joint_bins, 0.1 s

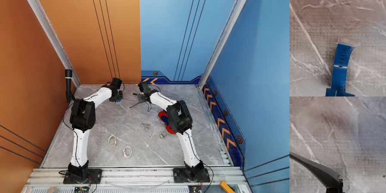R joints 30 131 105 -26 8 11, 522 -30 89, 61 18 -77, 28 -96 -1, 15. L joints -18 129 105 -40 -10 -28, 526 172 76, 48 4 -88, 21 -98 7, 20. Camera -133 -31 855, 66 -1 -75, -1 -100 1

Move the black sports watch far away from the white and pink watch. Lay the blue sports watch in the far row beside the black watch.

127 137 140 126 129 129 0 129 129 128 130 128 129 12
